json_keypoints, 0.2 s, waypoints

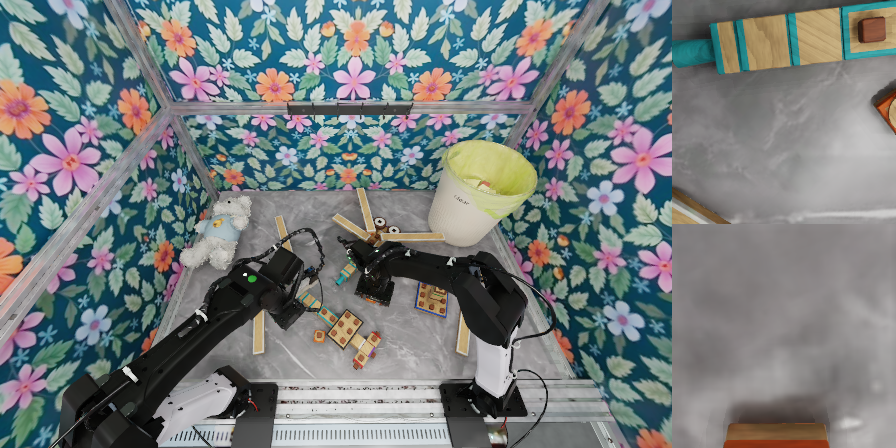R 265 -55 21, -4 2 -100, -36 -93 -1, 58. L 196 182 136, 20 -13 -97, -72 -69 -6, 58. Camera -46 62 799, 62 0 -78, 0 -100 0
{"right": {"points": [269.0, -58.1, 141.0, 278.6, -18.9, 21.4, 250.4, -92.0, 20.8]}, "left": {"points": [171.1, 197.7, 252.0, 167.3, 154.7, 133.3, 223.9, 208.9, 137.8]}}

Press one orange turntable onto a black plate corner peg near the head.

{"right": {"points": [270.9, -57.7, 139.7, 280.4, -18.5, 20.2, 251.9, -90.7, 19.5]}, "left": {"points": [171.0, 197.8, 251.9, 166.9, 154.3, 133.3, 224.2, 209.2, 137.8]}}
